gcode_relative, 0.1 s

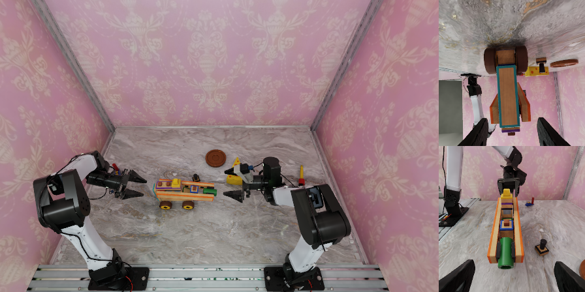R 304 -78 147, 6 99 -11, 100 -6 2, 92. L 298 263 118, 2 -86 -51, 100 -1 6, 55. Camera -114 -57 872, 64 1 -77, 0 -100 -1

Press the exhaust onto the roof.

T1 G91 G1 X2.1 Y-11.5 Z1.1 A-1.5 B2.2 C-2.3 S52.3
T2 G91 G1 X0.6 Y0.5 Z7.9 A1.2 B-3.4 C-2.1 S55.1
